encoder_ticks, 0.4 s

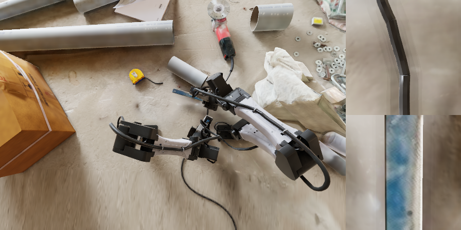R joints 36 62 30 -35 -12 -35, 161 -88 55, 18 39 -90, 95 -30 6, 24. L joints -104 104 52 -28 -37 -73, 25 -81 19, 56 -28 -78, -45 -89 0, 7. Camera -10 -12 849, 12 10 -99, 1 -100 -10
2459,2758,2386,1646,1911,1654,24,870,3231,2634,1728,1625,1214,7

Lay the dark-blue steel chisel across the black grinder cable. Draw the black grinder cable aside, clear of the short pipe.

2470,2792,2326,1700,1890,1653,0,868,3234,2640,1720,1616,1212,0
